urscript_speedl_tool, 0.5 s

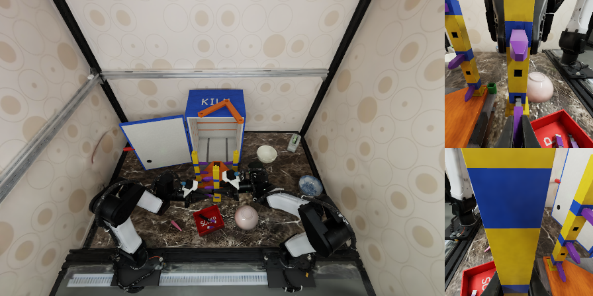R -23 716 378, -99 17 0, 0 -1 100, 22. L -76 786 377, 99 12 0, 0 0 -100, 9. Camera 907, 0 77 64, 100 0 0

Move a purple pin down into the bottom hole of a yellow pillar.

speedl(in_tool([-0.002, -0.001, 0.000, 0.00, 0.00, 0.01]), a=5) # right
rq_move(255) # right
speedl(in_tool([0.003, 0.000, 0.020, -0.02, 0.01, 0.01]), a=5) # left
rq_move(255) # left
